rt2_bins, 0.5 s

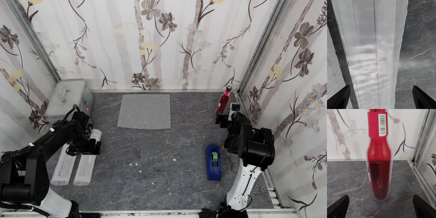R 502 -408 93, 98 0 -19, 0 -100 -2, 94. L 282 297 64, 6 -1 -100, -1 -100 1, 93. Camera -120 -48 891, 63 -1 -78, -1 -100 1

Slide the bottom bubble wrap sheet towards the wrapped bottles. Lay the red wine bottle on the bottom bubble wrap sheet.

0 128 128 128 128 128 128 2 128 84 156 129 128 127 28
